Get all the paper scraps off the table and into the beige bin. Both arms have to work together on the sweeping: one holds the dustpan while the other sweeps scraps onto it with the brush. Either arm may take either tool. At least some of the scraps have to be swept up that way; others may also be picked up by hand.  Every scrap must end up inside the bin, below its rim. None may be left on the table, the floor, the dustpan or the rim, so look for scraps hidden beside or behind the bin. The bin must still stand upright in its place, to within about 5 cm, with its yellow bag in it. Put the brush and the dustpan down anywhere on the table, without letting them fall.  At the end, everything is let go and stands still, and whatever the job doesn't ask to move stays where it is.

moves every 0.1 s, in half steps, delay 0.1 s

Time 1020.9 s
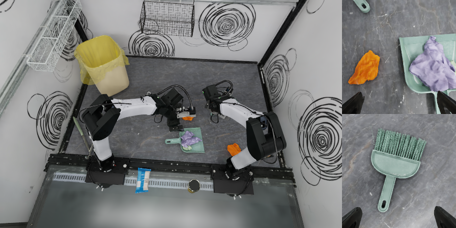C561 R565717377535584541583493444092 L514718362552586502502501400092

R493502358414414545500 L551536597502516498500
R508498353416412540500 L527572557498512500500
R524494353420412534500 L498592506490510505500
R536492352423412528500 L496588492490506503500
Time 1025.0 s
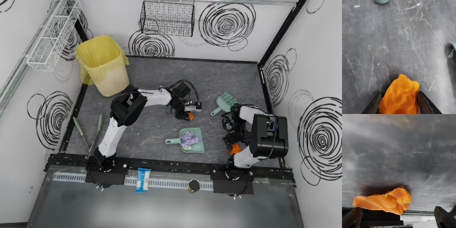C561 R584731329520591464592494538092 L523736377550586497494500400044

R475488485495494510500 L473502487491498513460
R483498487495500510500 L478456493493498510490
R483506489497502510500 L482410497494496506490
R483514487495502510500 L467358522496480496490
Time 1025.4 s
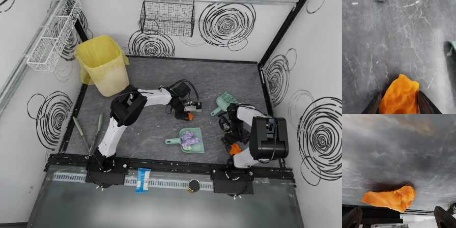C561 R582731329522591466590494543092 L521735376548588495494498400044

R485522483495502510500 L459306554503468480490
R485526477491502511500 L440272581510452465490
R485526477491502511500 L419266600516440457490
R483520481493502510500 L403284593516436457490
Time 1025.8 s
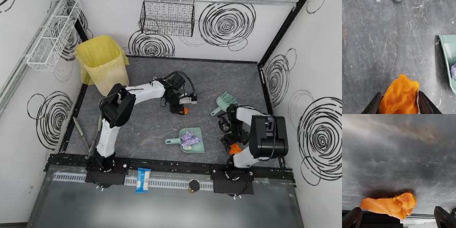C561 R582734329522591466590494543092 L509714384550587504514497401044

R483516481493502510500 L396312580512438461490
R485512479493502510500 L396326576512438463490
R485512477491502511500 L394326576516438465490
R485510477491502511500 L388322576520436467490
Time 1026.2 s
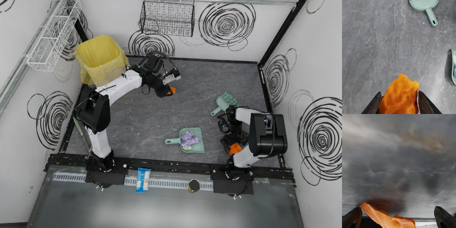C561 R582735329522591466590494543092 L493695395555580523542498409044

R485508479491502511500 L384314578526436469490
R483508479493502510500 L384306582532436468490
R483508481493502510500 L382292586538436468490
R483508481493502510500 L372294581542436470490
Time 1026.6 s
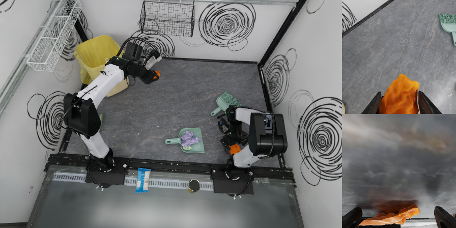C561 R582736329522591465590494543092 L473679406549574545569498428044

R485506479493502510500 L364298577545436472490
R485506481493502510500 L347318570545438478490
R485508481493502510500 L339330567545438482490
R483508481493502510500 L329350559545440486490
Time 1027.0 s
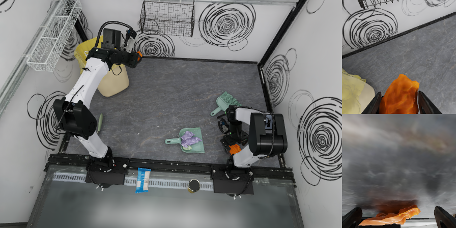C561 R582736329522591465590494543092 L451662419535565567589499455044

R483506481493502510500 L327362555545442488490
R483506481493502510500 L336394551542452492490
R485506481493502510500 L348416550536458496490
R485508481493502510500 L384466546524476501490
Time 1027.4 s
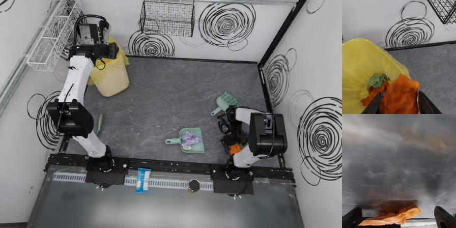C561 R582736329522591465590494543092 L420657426511560580599499487044

R483508481493502510500 L414512547512488501490
R483506481493502510500 L452520539508498502490
R483506481493502510500 L480514531508504500490
R485506481493502510500 L497476524516506499490
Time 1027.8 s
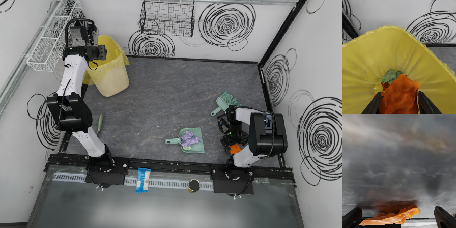C561 R582736329522591465590494543092 L409668429504565576600499496044

R485508481493502510500 L501446522524508499490
R483506481493502510500 L503432520528506501490
R483506481493502510500 L503432520528506501490
R483506481493502510500 L503434518526506499490
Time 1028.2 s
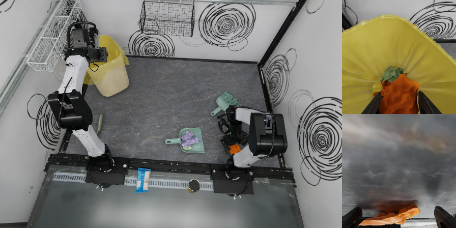C561 R582736329522591465590494543092 L408672430504567574600499495044

R485506481493502510500 L501430518526506499490
R485508481493502510500 L501432516524506499490
R485506481493502510500 L503438512522504501490
R483506481493502510500 L498444508518502501490
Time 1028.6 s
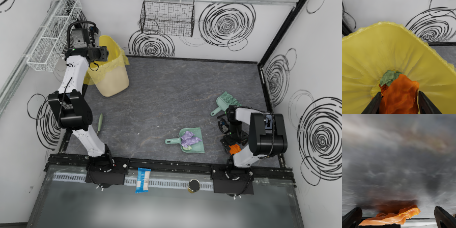C561 R582736329522591465590494543092 L409670432507564577600498492044

R483506481493502510500 L498454502514500501490
R483506481493502510500 L498468500508500502490
R485506481493502510500 L498484498
R485508481493502510500
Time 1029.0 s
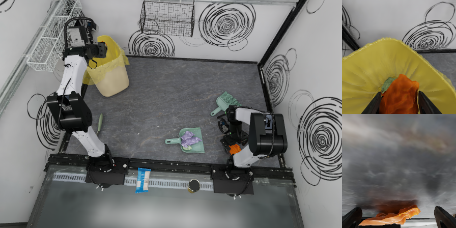C561 R582736329522591465590494543092 L409663433507558581600500491044

R483506481493502510500 L498512498
R483506481493502510500 L498512498
R483506481493502510500 L500512498
R485506481493502510500 L500512498
R485508481493502510500 L500512498
R485506481493502510500 L500512498
R483506481493502510500 L500512498
R483506481493502510500 L500512498
R483506481493502510500 L500510498
R485506481493502510500 L500510500
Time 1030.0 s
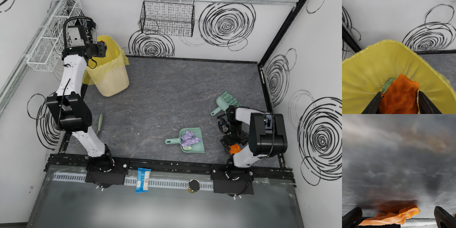C561 R582736329522591465590494543092 L409662433507557582600500491044

R485506481493502510500 L500508500
R483506481493502510500 L500508500
R483506481493502510500 L500506500
R491506482493502510460 L500506502500498500525
